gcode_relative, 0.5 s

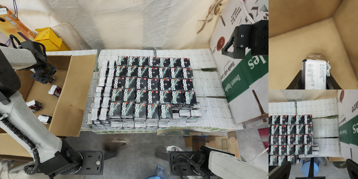R 275 -278 392, 46 0 -89, -2 -100 0, 94. L 397 490 55, 17 46 -87, 93 -37 -1, 37. Camera 44 3 642, 43 1 -90, 1 -100 -1

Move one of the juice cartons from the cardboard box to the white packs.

T2 G91 G1 X1.0 Y0.8 Z1.0 A0.0 B0.0 C0.0 S28.3
